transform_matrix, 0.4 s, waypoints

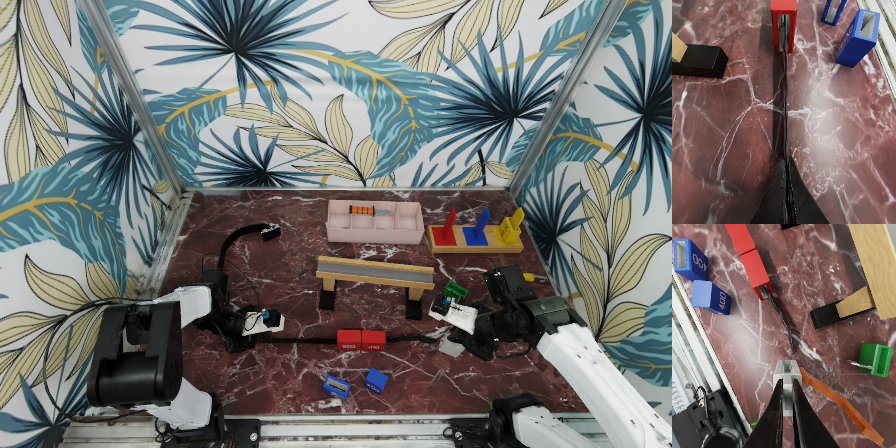R 174 -214 122, 21 39 -90, 91 -42 3, 8. L 204 207 29, -2 -66 -75, -100 3 0, 3. Camera -116 55 865, 63 -1 -77, -1 -100 1
right matrix: 0.370 0.906 0.206 0.174 0.820 -0.423 0.387 -0.214 0.437 0.025 -0.899 0.122; gripper: 0.008
left matrix: -0.017 -1.000 -0.019 0.204 -0.752 0.025 -0.659 0.207 0.659 0.003 -0.752 0.029; gripper: 0.003

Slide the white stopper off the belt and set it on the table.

right matrix: 0.694 0.655 0.298 0.153 0.593 -0.755 0.279 -0.183 0.408 -0.017 -0.913 0.111; gripper: 0.000
left matrix: -0.018 -1.000 -0.018 0.204 -0.752 0.025 -0.658 0.207 0.659 0.002 -0.753 0.029; gripper: 0.000
